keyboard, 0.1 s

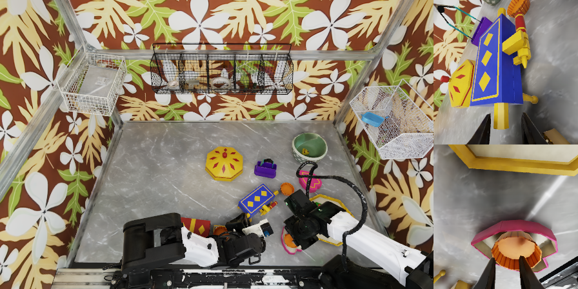R 266 847 259, -10 99 8, 49 12 -86, 24. L 103 831 315, 34 46 82, 41 72 -56, 34. Camera 888, 0 78 63, 100 0 0

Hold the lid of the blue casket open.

R> a2 r8 w2 k2 l1 x1 L> s1 x1
